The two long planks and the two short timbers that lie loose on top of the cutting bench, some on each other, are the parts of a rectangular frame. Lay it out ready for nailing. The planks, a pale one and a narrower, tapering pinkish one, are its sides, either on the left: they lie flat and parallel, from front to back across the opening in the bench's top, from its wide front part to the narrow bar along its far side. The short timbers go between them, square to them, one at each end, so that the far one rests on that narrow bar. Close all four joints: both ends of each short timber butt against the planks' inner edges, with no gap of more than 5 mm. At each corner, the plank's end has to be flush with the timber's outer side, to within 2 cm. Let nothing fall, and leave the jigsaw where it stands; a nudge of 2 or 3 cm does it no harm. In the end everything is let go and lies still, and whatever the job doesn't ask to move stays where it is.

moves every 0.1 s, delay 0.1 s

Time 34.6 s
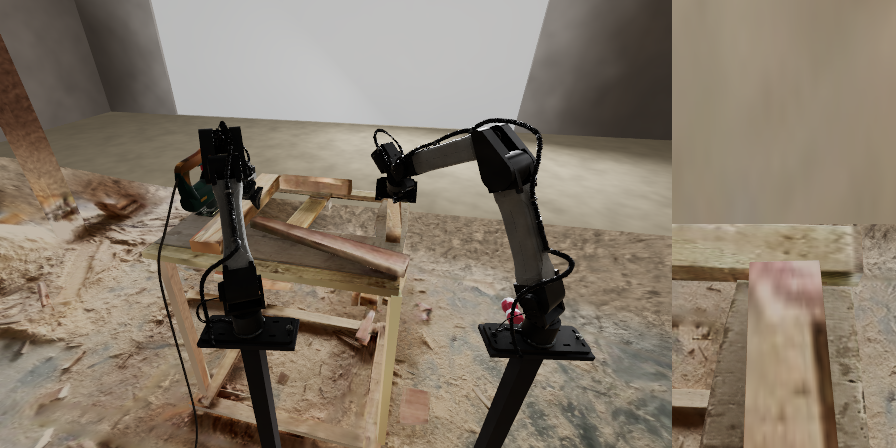C530 R547622502518568571598496479076 L422642515505594533598501481092

R501502499 L500503508504504500490
R501502499 L500503508504504501490
R501502499 L500503508504504501490
R501502499 L500503508504504501490
R501502499 L500503507504504500490
R501501499 L500503508504504500490
R501501499 L500503508504504500490
R501502499 L500503508504504501490
R501501499 L500503508504504501490
R500501499 L500503508504504501490
L500503507504504500490
L500503507504504500490
L500503508504504501490
L500503508504504500490
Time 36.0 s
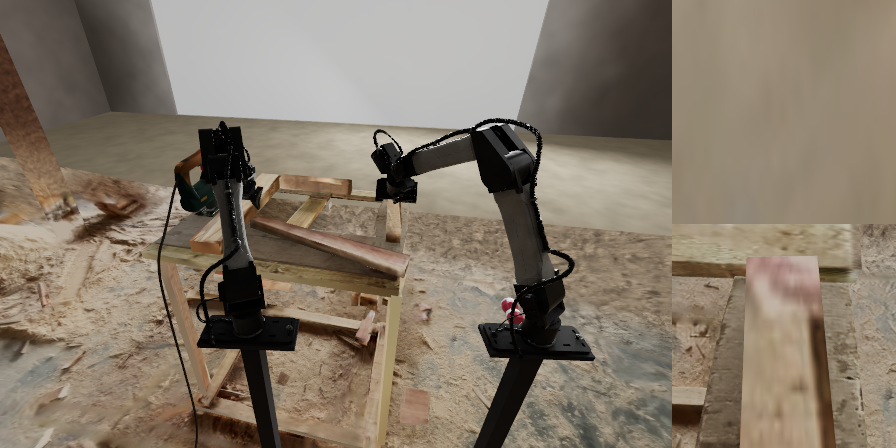C530 R547623501518569570598495479076 L422642515505594533598501481092

L494484516508504501490
L489465524512505502490
L489451531517505503490
L490439536522506504490
R500507498 L492440534523505504490
R499514495498499500500 L492440534523504503490
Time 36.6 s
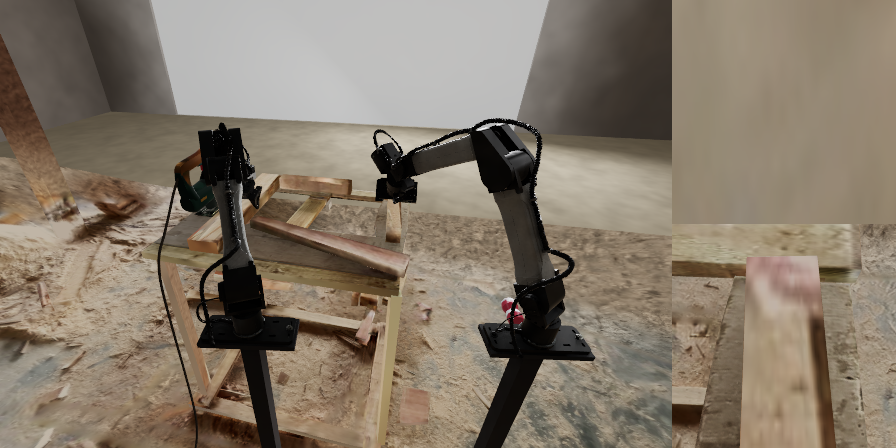C530 R547623501518569570598495479076 L421641516506595531598501480092

R499521493497498500500 L493451530520504503490
R499527491497497499500 L494462526516504502490
R499530492497497500500 L495476519511503501490
R497528495 L495490512507503501490
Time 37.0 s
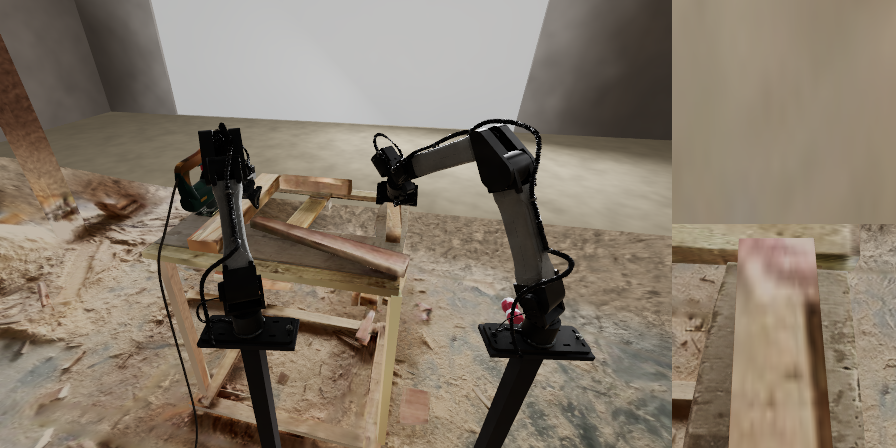C530 R548626500519570569598494480076 L421641516506595531598501480092

R495519498 L496496509504503500490
R495512498 L496501507503503500490
R496507498 L496500507503503500490
R497506497 L496500507503503500490
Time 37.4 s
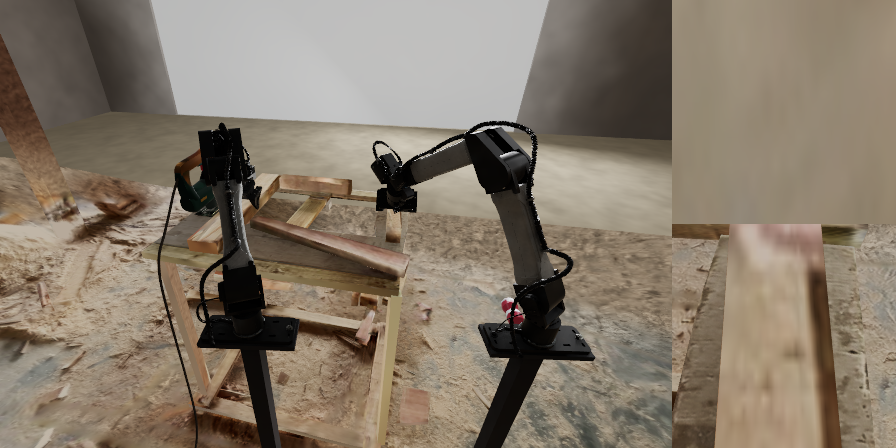C530 R548631500519571568598493480076 L421642515506595531598501480091

R497507497 L496500507503503500490
R497507497 L496500507503503500490
R497505497 L496500507503503500490
R497501499 L497500507503503500490
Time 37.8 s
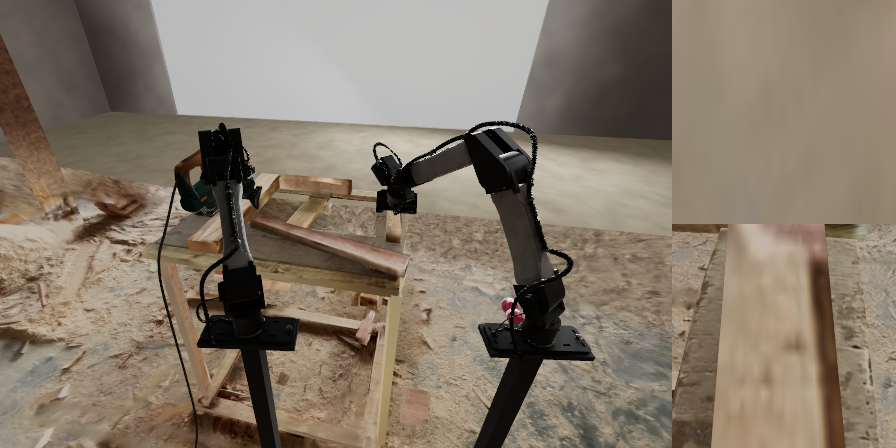C530 R547632499518571568598494481076 L421641515506595531598501480091

R498499499 L497500507503503500490
R498498500 L497500507503503501490
L497500507503503501490
R500498500 L497500507503503501490
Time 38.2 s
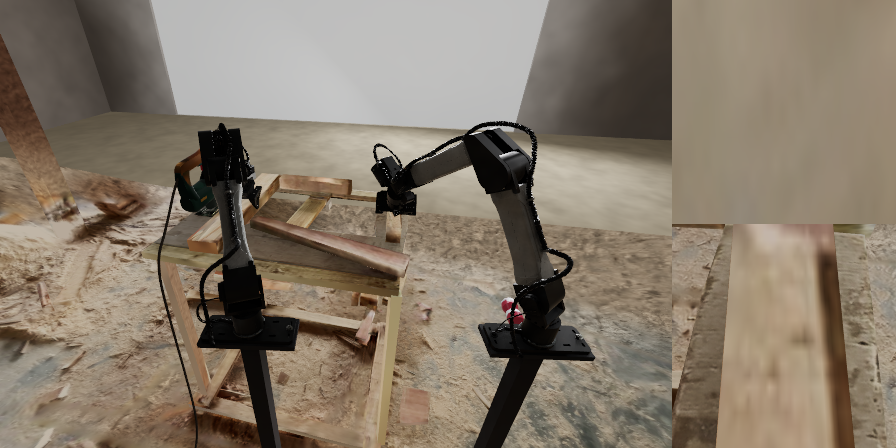C530 R547633499517571568598495482076 L421641515506595531598500480091

L497500507503503501490
L497500507503503501490
L497500507503503501490
L497500507503503501490
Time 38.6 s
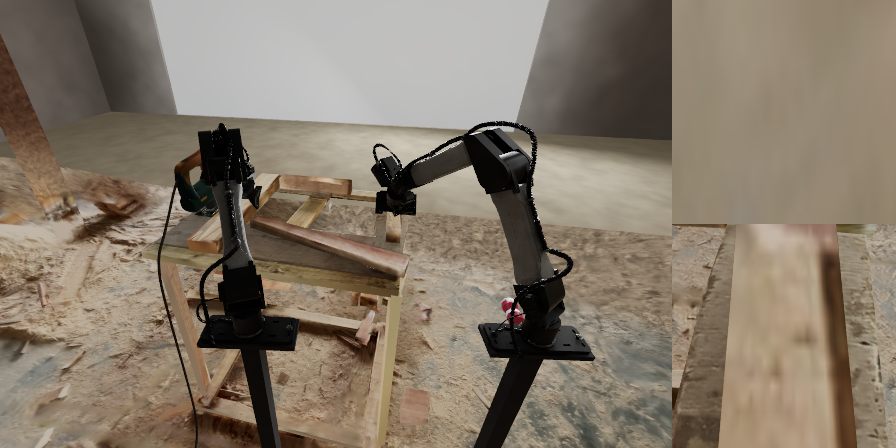C530 R547633499517571568598495482076 L421641515507595530598500480092

L497500507503503501490
L497501507503503501490
L497500507503503501490
L497500507503503501490
R500499500500501500481 L499500503502501501490
R500499500500501500481 L500500500500500500490
R500498500500501500460 L500500500500500500514
R500498500500501500460
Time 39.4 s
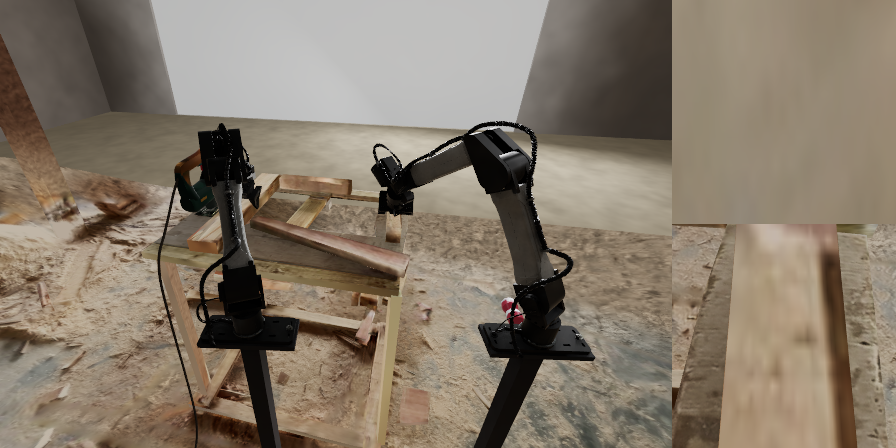C530 R546633499516571569598495482043 L421641515507595530598500480092

R501499500500501500460
R502499500500501499460 L499497502
R502499500500501499460 L499495503
R502499500 L499495503
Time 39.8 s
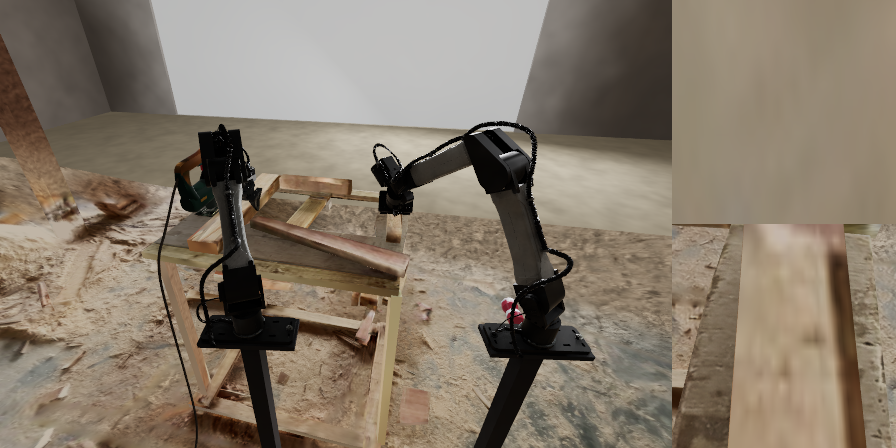C530 R546633499516571569598495482044 L421643515507596528598499478094

R496477499503499500490 L499488503
R490455497505498501490 L500480503
R479436495508493503490 L501464503
R468419495512490506490 L503451503
R454415492514483508490 L508441501505500499500
R444416490515477510490 L513440497507501497500
